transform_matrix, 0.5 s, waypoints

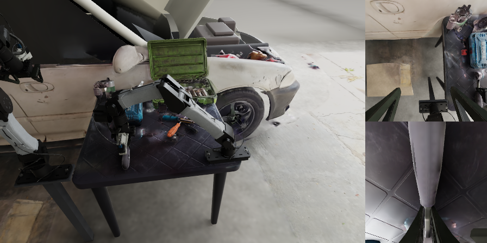R 116 64 25, -1 -2 -100, 2 100 -2, 15. L 273 431 309, 43 -1 -90, -2 -100 0, 92. Camera -593 -101 730, 76 -11 -64, -14 -99 0
right matrix: -1.000 0.022 -0.014 0.116 0.022 1.000 -0.020 0.064 0.014 -0.020 -1.000 0.025; gripper: 0.015
left matrix: 0.902 -0.023 0.432 0.273 -0.020 -1.000 -0.012 0.431 0.432 0.002 -0.902 0.309; gripper: 0.092

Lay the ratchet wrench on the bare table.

right matrix: -1.000 0.005 -0.004 0.115 0.005 1.000 -0.012 0.065 0.004 -0.012 -1.000 0.025; gripper: 0.046
left matrix: 0.901 -0.023 0.432 0.273 -0.020 -1.000 -0.012 0.431 0.433 0.002 -0.902 0.310
